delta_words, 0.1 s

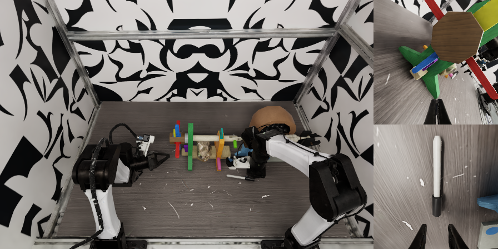R 272 821 402, 6 100 1, 18 -2 98, 26. L -90 807 477, 92 15 36, 35 -72 -60, 0. Camera 882, 0 78 63, 100 0 0

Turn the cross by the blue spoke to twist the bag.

R right 6 down 3 tipaway 2 tipleft 7 open 1 L right 0 tipaway 0
